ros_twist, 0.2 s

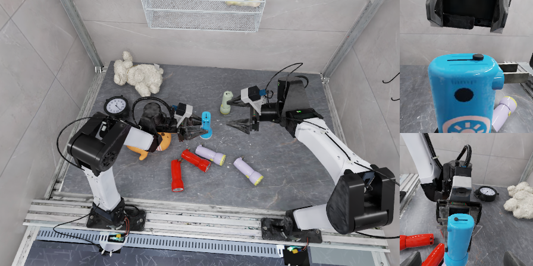R 297 -65 264, 5 98 -20, 100 -3 9, 73. L 298 12 172, -1 -100 3, -100 1 1, 37. Camera -113 8 840, 50 3 -87, 6 -100 1

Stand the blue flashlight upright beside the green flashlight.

right_twist: {linear: {x: 0.003, y: -0.004, z: -0.002}, angular: {x: -0.01, y: -0.02, z: 0.00}}
right_gripper: {position: 0.074}
left_twist: {linear: {x: 0.000, y: 0.000, z: 0.000}, angular: {x: 0.00, y: 0.00, z: 0.00}}
left_gripper: {position: 0.000}
